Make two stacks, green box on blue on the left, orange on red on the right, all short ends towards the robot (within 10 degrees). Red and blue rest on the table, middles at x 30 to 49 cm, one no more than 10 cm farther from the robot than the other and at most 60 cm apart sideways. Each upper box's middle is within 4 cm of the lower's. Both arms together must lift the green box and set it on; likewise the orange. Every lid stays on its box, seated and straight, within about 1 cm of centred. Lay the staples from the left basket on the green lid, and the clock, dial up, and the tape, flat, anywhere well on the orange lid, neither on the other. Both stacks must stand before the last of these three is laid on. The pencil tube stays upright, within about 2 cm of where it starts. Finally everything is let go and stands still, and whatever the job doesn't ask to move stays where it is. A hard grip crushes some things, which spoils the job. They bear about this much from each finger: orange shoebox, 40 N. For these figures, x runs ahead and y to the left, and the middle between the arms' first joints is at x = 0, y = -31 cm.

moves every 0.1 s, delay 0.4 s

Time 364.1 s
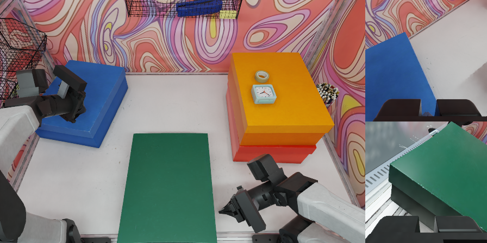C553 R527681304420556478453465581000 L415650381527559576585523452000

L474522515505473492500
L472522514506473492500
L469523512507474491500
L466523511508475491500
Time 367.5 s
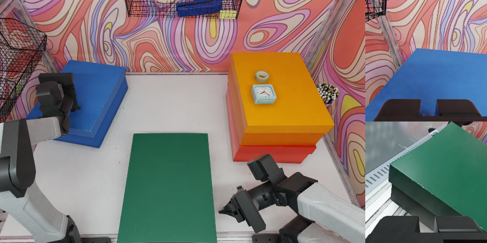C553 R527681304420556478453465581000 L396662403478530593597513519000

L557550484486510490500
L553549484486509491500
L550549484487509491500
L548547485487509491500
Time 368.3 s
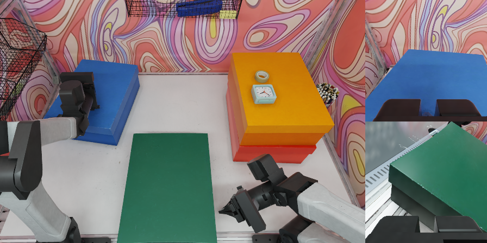C553 R527681304420556478453465581000 L416662405486529595599508512000

L516537489489503496500
L511536489490502497500
L508534490490502497500
L505533490490501498500
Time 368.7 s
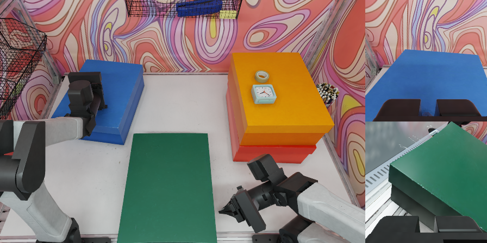C553 R527681304420556478453465581000 L420662405486529595599506512000

L503532491491500498500
L500530491491499499500
L498529491491498499500
L498529491491498499500
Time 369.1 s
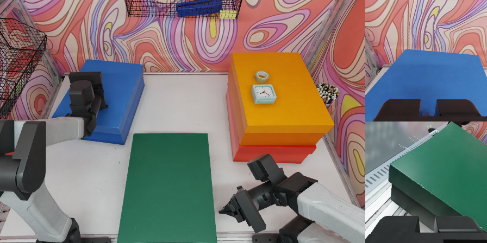C553 R527681304420556478453465581000 L420662405486529595599506513000

L498529491491498499500
L498529491492498499500
L498529491492498499500
L498529491491499499500
L499529491491499499500
L499529491492499499500
L499529491492499499500
L499529491491499499500
L499529491491499499500
L499529491492499499500
L499529491492499499500
L499529491491499499500
L499530491491499499500
L499529491492499499500
L499529491492499499500
L499529491491499499500
L499529491491499499500
L499529491492499499500
L499529491492499499500
L499529491491499499500
L499529491491499499500
L499529491492499499500
L499529491492499499500
L499529491491499499500
L499530491491499499500
L504536489489500499500
L509544487487502499500
L524546487487505497500
L538549488486509495500
L540549488486510495500
L547549487486511494500
L551550486485510494500
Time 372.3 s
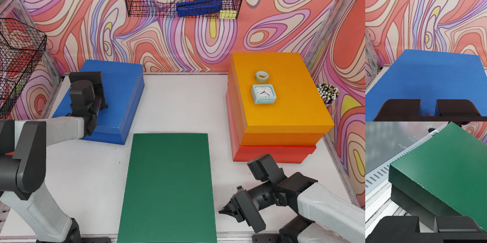C553 R527681304420556478453465581000 L420662405484529594599507515000

L555550485485510494500
L558548485486509494500
L556549484486509495500
L554548484486508495500
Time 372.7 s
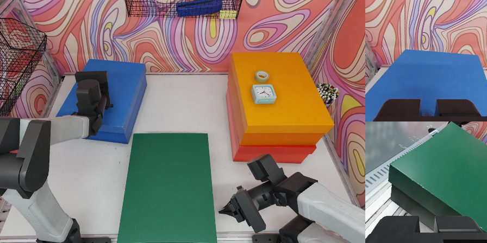C553 R527681304420556478453465581000 L426662406485529594599507514000

L553549483487508496500
L553548482487508497500
L553549480486508497500
L553549480486508498500
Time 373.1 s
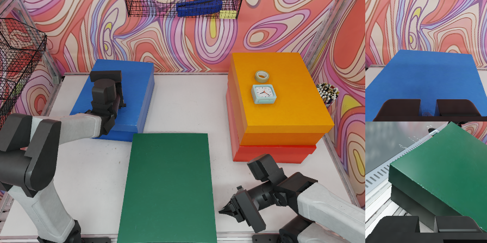C553 R527681304420556478453465581000 L438662407487530595599505512000

L551548480487508498500
L549548480487507498500
L546548480487508499500
L543548480487508499500
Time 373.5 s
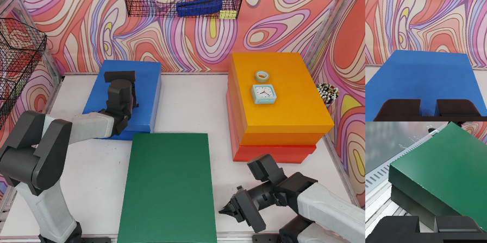C553 R527681304420556478453465581000 L449663407488529595599504512000

L538548481487508500500
L535547481487507500500
L522544484488505501500
L513541486489504501500
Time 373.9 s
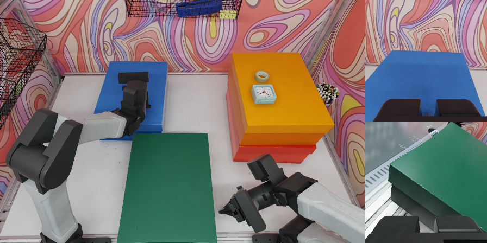C553 R527681304420556478453465581000 L459663406487529595599504513000

L507539487490503501500
L504537488490503502500
L501536489490502502500
L499535490491501503500
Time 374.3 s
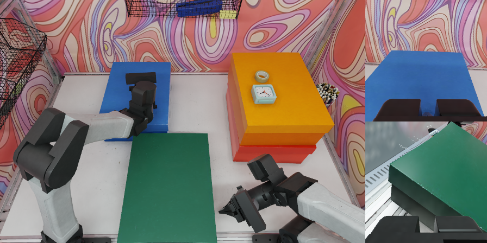C553 R527681304420556478453465581000 L462663406485529594599504515000

L497533490491500503500
L494532491492499503500
L493531492492499504500
L493531492492499504500
L493531492492499503500
L494532491492499504500
L494531491492499504500
L494532491492499504500
L494532491492499503500
L494531492492499503500
L494532492492499503500
L494531491492499503500
L494532491492499503500
L494532491492499503500
L494532491492499503500
L494532491492499503500
L494532491492499503500
L495531491492499504500
L504531490492503503500
L512531489492506501500
L525536487490509500500
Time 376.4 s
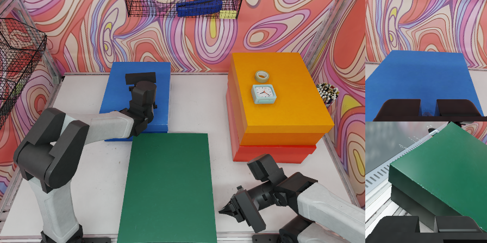C553 R527681304420556478453465581000 L462663406484529594599504516000

L538541484489513500500
L545543483488515499500
L553542482488516499500
L558542482489516498500
L560541481489515499500
L559542479489515499500
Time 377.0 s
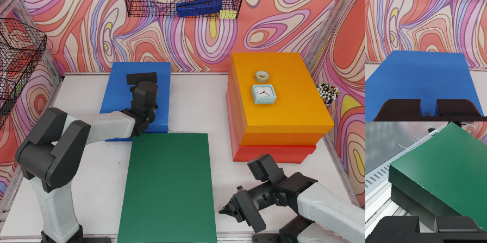C553 R527681304420556478453465581000 L464663405483528594599505516000

L556541479489514500500
L552541478489513500500
L546540479489512500500
L541540480489512500500
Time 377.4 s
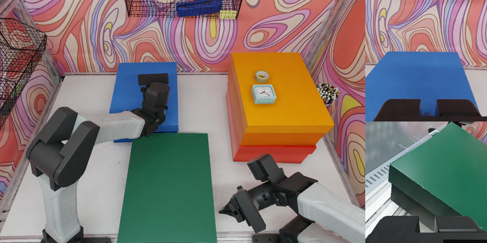C553 R527681304420556478453465581000 L474663405486528595599505513000

L528536484491509501500
L518533487492507501500
L512532489492505502500
L509530490492504502500
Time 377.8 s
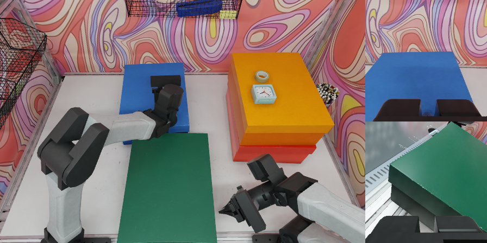C553 R527681304420556478453465581000 L482663403487528595599505512000

L506528491493504503500
L504527492493503503500
L502526493494502503500
L499524494494501504500
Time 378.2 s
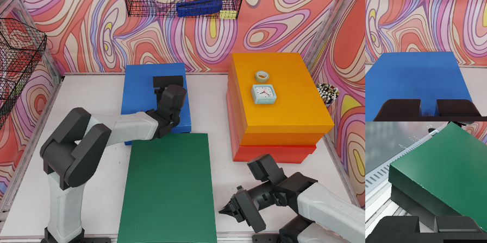C553 R527681304420556478453465581000 L482663403486528595599505513000

L497523495494500504500
L497523495494501504500
L498523495495501504500
L498523495495501504500
L498524495494501504500
L498523495494501504500
L498523495495501504500
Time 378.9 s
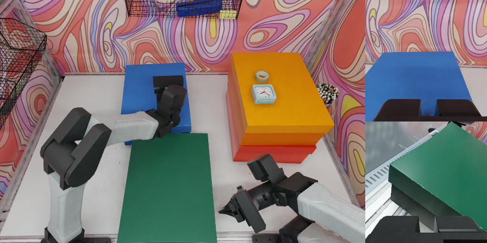C553 R527681304420556478453465581000 L482663403486529595599505513000

L498523495495501504500
L498523495494501504500
L498524495494501504500
L499514498497500502500
L500505500499500500500
L500490501502500498500
L500476501504499497500
L500465502506499495500
L499452501506499495500
L499439500507499495500
R504504503499501497500 L491439498503499490500
R508508505497502495500 L482444496500499485500
R510507508496503495500 L478458488496498480500
R508502512498503496500 L473471485493497478500
R504498512 L483476489496498481500
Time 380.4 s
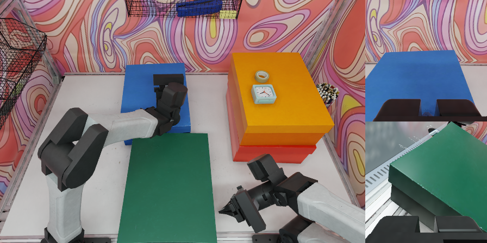C553 R527681304420556477453466581000 L481660401485532593599509513000

R503497511502502499500 L486480484495498480500
R504498510500503499500 L482487476491498479500
R504499511499504499500 L477487471489497476500
R502498512499504499500 L476483471490495474500
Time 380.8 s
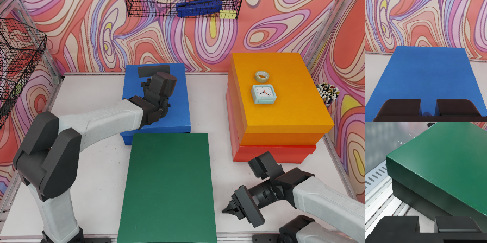C553 R529683306422559477455473585000 L472655397485544588599499517000

R501498512499504499500 L480483469490495473514
R500498512499504500500 L484485467490495473507
R500498512499504500500 L486488465490494473508
R499498511498505500500 L487490464489493473500
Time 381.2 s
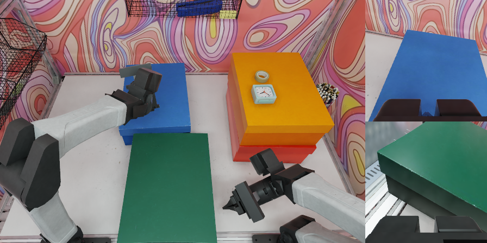C553 R530683309422559479458475587000 L463655387490562578596486524000

R499498510498505500500 L489490463489492474514
R499498509497505500500 L490491463490492474507
R499498509497505500500 L493491462490491475514
R499497510497505500500 L493492461489491475509
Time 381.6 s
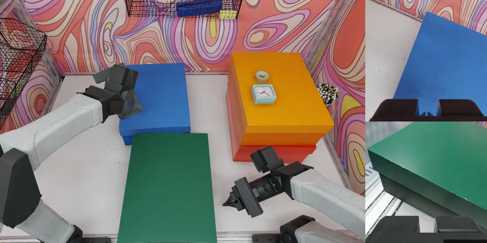C553 R530683311421559481460475588000 L456655377497573568590472534010

R499497510497505500500 L495492462489490476515
R499497509497505500500 L496493462490490476509
R499498509497505500500 L498494462490489476515
R500498509497505500500 L499495462490489477509
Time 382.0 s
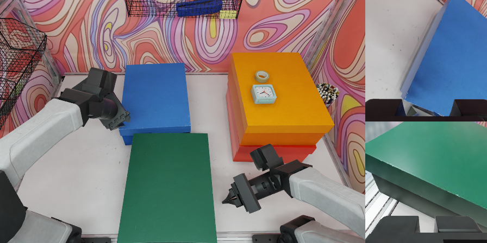C553 R530683313421559483464478591000 L451655364507583555577461551029

R500498509498505499500 L501496463490488477515
R500498510498505499500 L502496464490488478508
R501498510498505499500 L503497464489487478513
R502499511498505498500 L504498465490487478506
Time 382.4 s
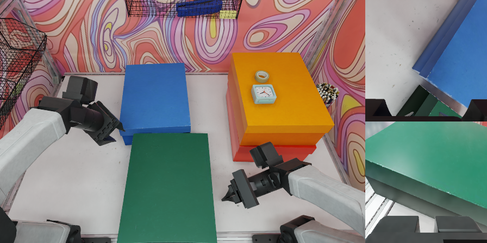C553 R530683314420559484468480593000 L448656353516588545563456564047

R502500511499505498500 L505500466490487478510
R501500512499505498500 L506501467490487478505
R500500511498505498500 L508503469491486478508
R499500511498505498500 L509504470492486479505
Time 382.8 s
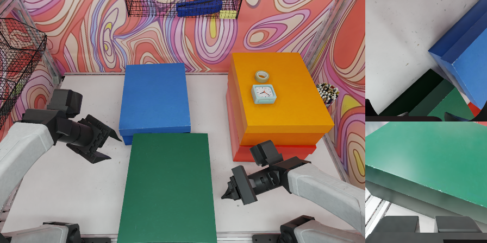C553 R530683316420559486471483594000 L447658340529590534542456579064

R499500509498504498500 L508500479495490484500
R498500507498503499500 L508500484496491485500
R496500506 L507501486497491486500
R496500506 L506503485497491487500
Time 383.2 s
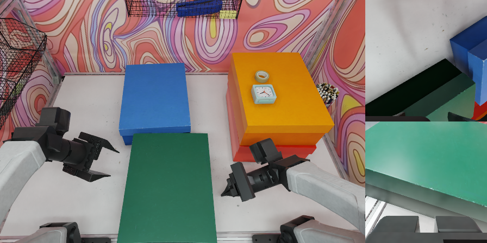C553 R530683318420559488474484595000 L448661331539587529525460588072

R496500505498501500500 L505501489498492488500
R496499504 L505501492498494490500
R496498504 L505501493498495492500
R495496505500500501500 L504502493499495493500
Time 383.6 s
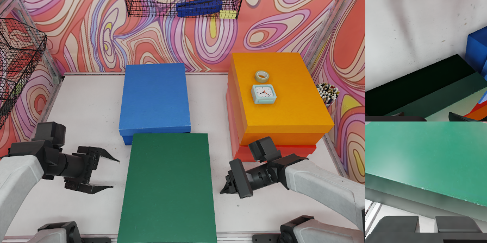C553 R529683319420559490477485596000 L449663325547584526512464593072

R495496505 L503502494499495494500
R495496504499500502500 L502502494498495494500
R495497503 L502501496499496495500
R496497502 L502500497500496496500
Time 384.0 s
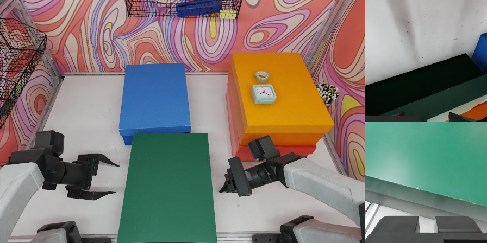C553 R529683320420559490478486596000 L451665322552582525506468595072

R496497502 L501498498501497497500
R496497502 L501498500502497497500
R496497502 L500497500502498498500
R497497501 L500498500502498498500
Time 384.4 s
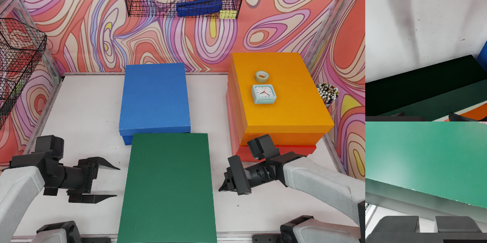C553 R528683321419558490478486597000 L451666321554581523502471596072

R497497501 L500498500502498498500
R497497502 L500498500502498498500
R496497502 L500498500502498498500
R497497502 L500498500502498498500
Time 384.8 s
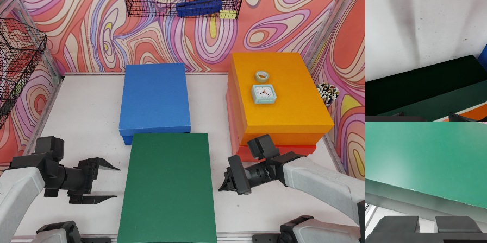C553 R528683321419558490478486597000 L451666321555580524501471596072

R497497501 L501498500502498498500
R497497501 L501498499502498498500
R497497502
R497497501
R497497501
R497497501
R497497501
R497497501
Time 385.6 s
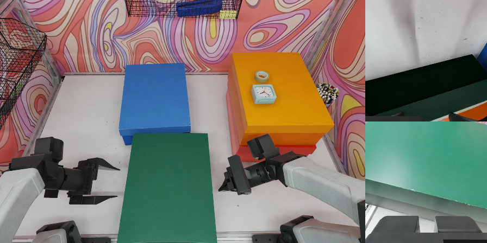C553 R528683321419558490478486597000 L451666321555580524500471596072

R497498501
R498499500
hold
hold
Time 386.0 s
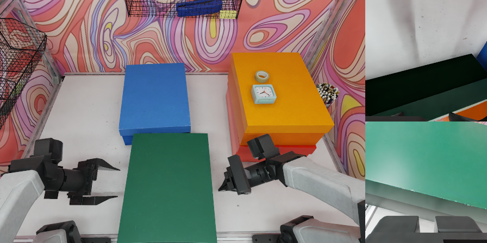C553 R528682321419558490478486597000 L451666320556579525499470595072

hold
R499505497499499499500 L500508500500502501500
R500509494497499499500 L501515499500503502500
R500512493497500498500 L503529498498502502500
R500514491497500498500 L504539496497502503500
R501514490497501497500 L504534494495501503500
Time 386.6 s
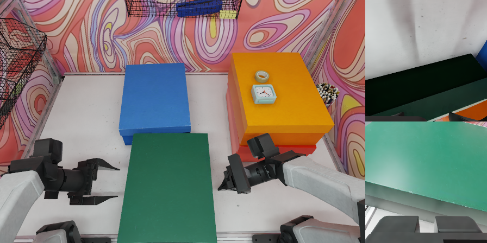C553 R527682321419557489478486597000 L451666321556579527499469595072

R503517487495501496500 L504533493495501503500
R504518488495501496500 L504532496497500502500
R505518489496501496500 L504531495496500502500
R500516489496501496500 L509521493495500502500
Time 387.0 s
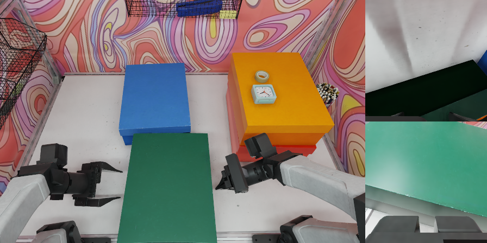C553 R525683322418556489477485596000 L452676321555579527500468595072

R496515489496501496500 L513510496497501502500
R498514489495502496500 L510505499
R501512488495502497500 L508501499498500500500
R502510488495501498500 L507500498499500499500
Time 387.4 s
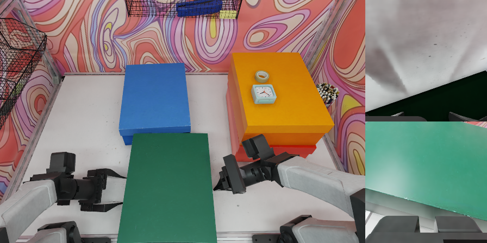C553 R523684322418556489476485596000 L454684321555579527500467595072

R501509488496499499500 L508498496499501498500
R502509488497499499500 L506498497
R498506488497497500500 L509496496499503497500
R493502487498496502500 L514493494499504494500
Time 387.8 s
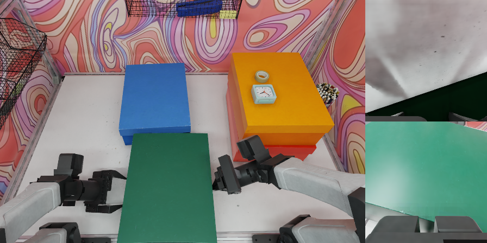C553 R520684321417555488477486596000 L457684320556578526500468595072

R494502487498496502500 L514493494499504494500
R494503487498495502500 L513493494498504494500
R494503487499495503500 L513494494498504494500
R494503487499494503500 L513493494498504494500
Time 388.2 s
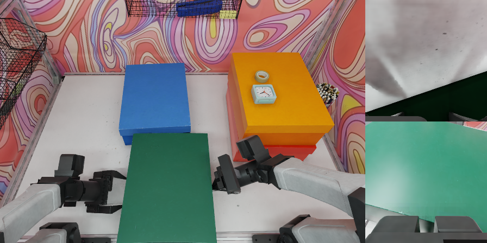C553 R520684321417555488477487597000 L457684320556578527500467595072

R494503487499494503500 L513494494498504494500
R494503487499494503500 L513493494498504494500
R494503487499494503500 L513494494498504494500
R494503487499494503500 L513493494498504494500
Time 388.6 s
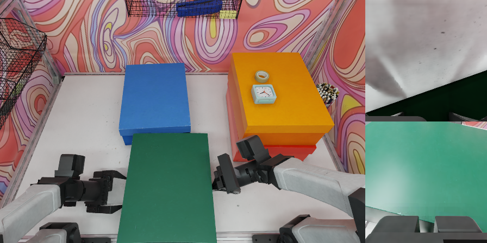C553 R520684321418555489479488597000 L457684320556578527501467594072

R490493490502493505500 L516489494497505492500
R487483492504493507500 L518484494497505491500
R483471493505492509500 L521472495498506489500
R479459493505490512500 L524461497499507487500
R477448492505489515500 L524448498501508485500
R474438494506489518500 L524438501504508484500
R473428492506488520500 L524425502506509482500
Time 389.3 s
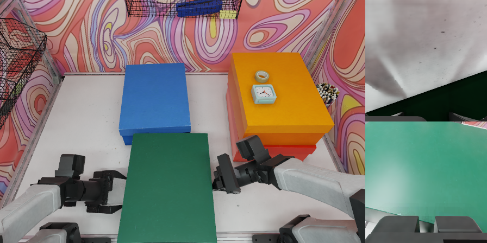C553 R521683321419558489479488597000 L458684320555579526500469595072

R472422488505487520500 L524416500507510481500
R473434487504487519500 L525428499508511480500
R472433486504486520500 L523426499509511479500
R472432481502485519500 L522420494506512478500
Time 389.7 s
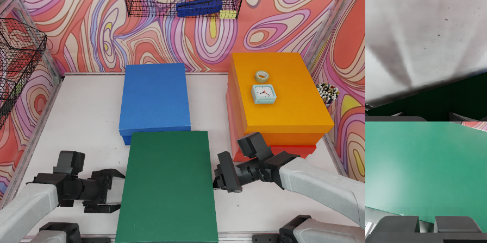C553 R520674321418557491479487597000 L457675319553581523499473596072

R474440480502485518500 L524426495507513478500
R471439482502485517500 L520424500511512478500
R469440479500483516500 L517423497508511477500
R471449479499484515500 L519431496508512477500
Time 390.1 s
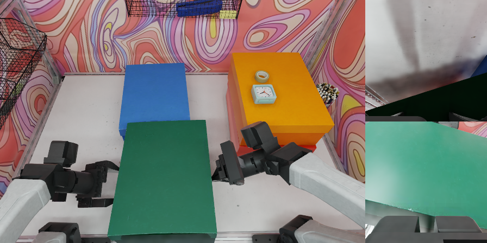C553 R518662322416554492480483597000 L456664319552582523497474597072

R468451484500485514500 L514430503511511477500
R464453484499484512500 L509428503510510477500
R461454495499487512500 L506429515511510478500
R461457506500490512500 L507433527514510478500
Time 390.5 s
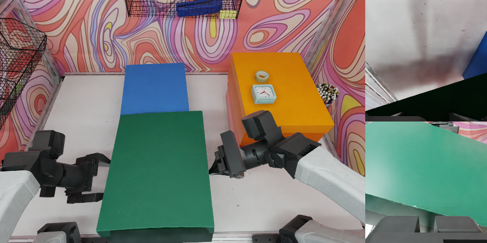C553 R514650323415551492479479596000 L452654320552582524497474596072

R467467504499491511500 L513443524513510478500
R471475508498493510500 L519450527511510478500
R473479514498495509500 L524454532510510478500
R476479511499494510500 L527456527508509477500
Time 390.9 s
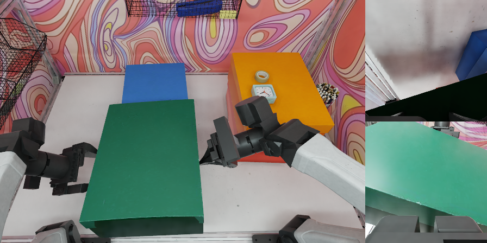C553 R507641328413549492479477595000 L445646326552582525497473596072

R476479514499494510500 L530458529508509477500
R476480517498495510500 L533459533507509478500
R477480512499494510500 L533461528507509478500
R477482512499493509500 L536462528506509478500
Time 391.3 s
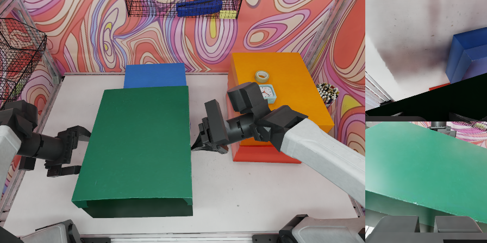C553 R504640336413549496484478596000 L441644334552582526498471596072

R475482514499493509500 L537463531505510479500
R476481509499492510500 L537463527506510479500
R475483510499492510500 L539464528505510479500
R473483513498492510500 L541464531505510479500
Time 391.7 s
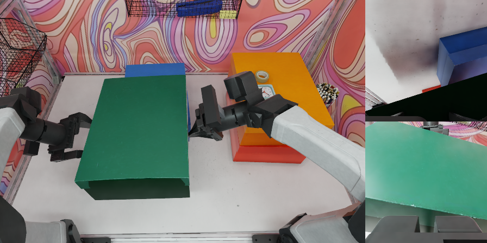C553 R502640348413549503492480598000 L440644346552581526497471596072

R473482508499491510500 L541464527506510479500
R473484509498491509500 L543465527505511479500
R472484510497491509500 L545464530504511479500
R472484505498490509500 L546464525505511479500
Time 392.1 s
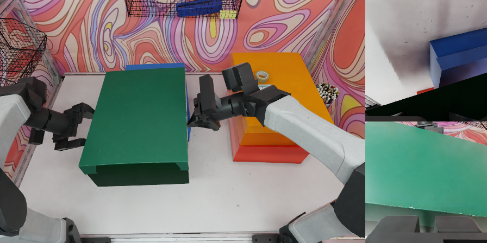C553 R502641359413549508498480598000 L439645357552581527497470595072

R473488506497490508500 L548466525505511479500
R473490509496491508500 L548466529504512480500
R472489504497490508500 L548465525505512480500
R474491505496491507500 L548467524504512481500
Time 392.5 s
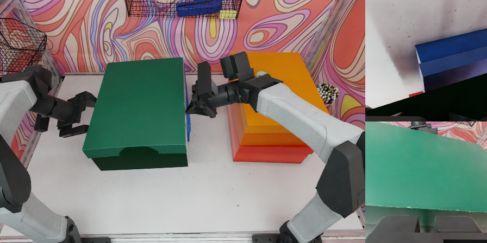C553 R501640370413548513503480598000 L439646367552581527496471596072

R473492509496491507500 L547468525503511481500
R473491507497491508500 L547468523504511482500
R475494509497492507500 L546471524503510483500
R476495512496492506500 L545473527503510484500
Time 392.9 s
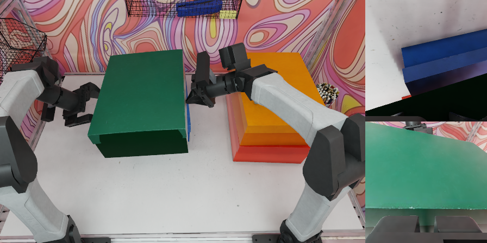C553 R501641380414549516507481598000 L439646377552581527496471596072

R476493510497492506500 L544473525504510484500
R476495510497492506500 L545475524503510484500
R476496512497492505500 L545476525502510485500
R476494506498492506500 L545475519503510485500
